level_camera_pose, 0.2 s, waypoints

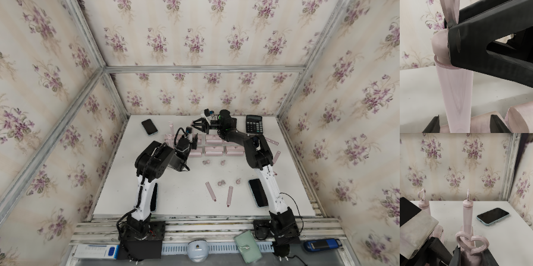R -29 707 646, -100 0 2, 2 -1 100, 21. L -35 782 635, 26 14 95, 96 0 -27, 49. Camera 875, 1 77 63, 100 -1 0
R493677411400500502502499600021 L491696409526514595596500473049

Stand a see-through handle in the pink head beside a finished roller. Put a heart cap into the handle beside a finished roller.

R493678411400500502502500600015 L491686409525506597597498475049
